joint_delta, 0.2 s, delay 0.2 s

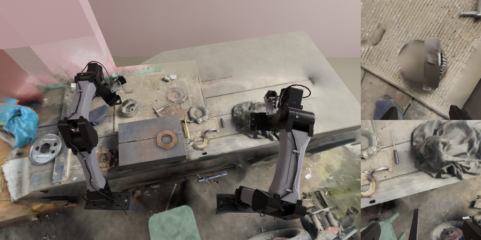R joints -14 76 98 -85 -4 -11, 270 -362 300, 44 -2 -90, -4 -100 0, 92. L joints 6 126 123 -72 17 52, 487 313 149, 27 -25 -93, -75 -66 -4, 57. Camera -95 -46 976, 48 2 -87, 2 -100 -1

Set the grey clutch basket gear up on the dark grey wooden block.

L496509496494518507499
